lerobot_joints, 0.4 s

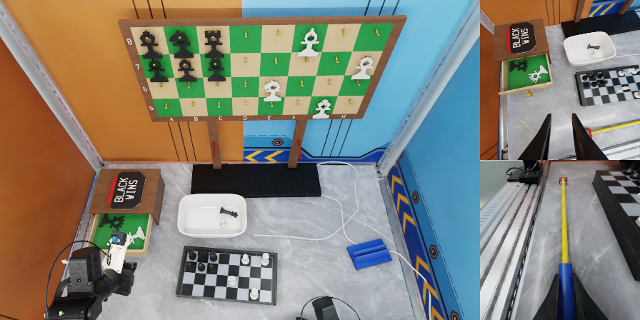R joints 18 73 6 5 -51 -57, 122 -123 14, 2 83 -56, 100 -2 1, 18. L joints 4 57 66 -59 10 12, 267 293 249, 62 -13 -78, -20 -98 0, 30. Camera 4 -18 1129, 57 1 -82, 1 -100 -1
{"right_j1.pos": 18.2, "right_j2.pos": 73.4, "right_j3.pos": 6.1, "right_j4.pos": 4.8, "right_j5.pos": -51.1, "right_j6.pos": -57.0, "right_grip.pos": 19, "left_j1.pos": 3.7, "left_j2.pos": 57.5, "left_j3.pos": 65.7, "left_j4.pos": -58.7, "left_j5.pos": 10.0, "left_j6.pos": 12.1, "left_grip.pos": 32}

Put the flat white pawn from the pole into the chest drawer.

{"right_j1.pos": 18.3, "right_j2.pos": 72.5, "right_j3.pos": 5.8, "right_j4.pos": 3.6, "right_j5.pos": -51.9, "right_j6.pos": -56.5, "right_grip.pos": 0, "left_j1.pos": 3.7, "left_j2.pos": 57.5, "left_j3.pos": 65.7, "left_j4.pos": -58.7, "left_j5.pos": 10.0, "left_j6.pos": 12.1, "left_grip.pos": 32}
